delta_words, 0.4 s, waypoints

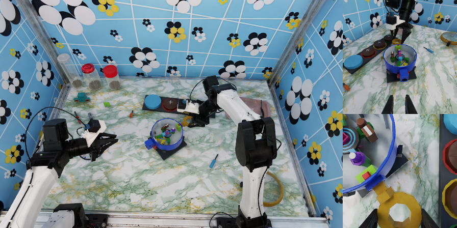R 92 794 507, -52 85 4, 7 0 100, 52. L -200 669 347, 84 34 43, 45 -1 -89, 15. Camera 884, 1 83 56, 100 -1 0

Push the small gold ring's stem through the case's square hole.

R left 10 down 1 near 6 ccw 1 tipright 1 close 41 L right 0 tipaway 0 close 1
